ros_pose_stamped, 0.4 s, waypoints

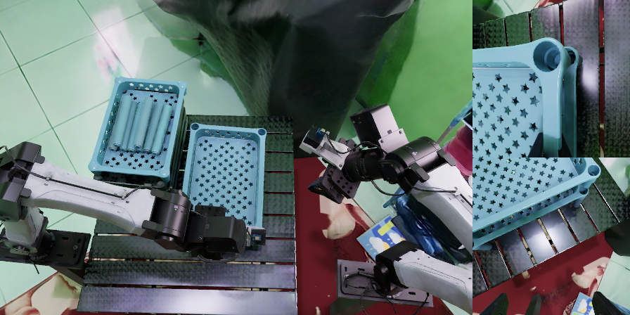R 172 -223 182, 21 52 -83, 92 -39 -1, 75. L 51 -30 110, 37 -31 -88, -92 -2 -39, 12. Camera -223 -80 950, 48 4 -88, 10 -99 1
right_pose: {position: {x: 0.1722, y: -0.2225, z: 0.1821}, orientation: {x: -0.797, y: -0.528, z: -0.242, w: 0.168}}
right_gripper: {position: 0.0754}
left_pose: {position: {x: 0.0508, y: -0.0299, z: 0.1105}, orientation: {x: -0.668, y: 0.701, z: -0.248, w: 0.029}}
left_gripper: {position: 0.0120}

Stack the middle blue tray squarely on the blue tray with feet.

right_pose: {position: {x: 0.1724, y: -0.2223, z: 0.1820}, orientation: {x: -0.797, y: -0.528, z: -0.242, w: 0.167}}
left_pose: {position: {x: 0.0495, y: -0.0369, z: 0.1011}, orientation: {x: -0.676, y: 0.690, z: -0.256, w: 0.013}}
left_gripper: {position: 0.0000}
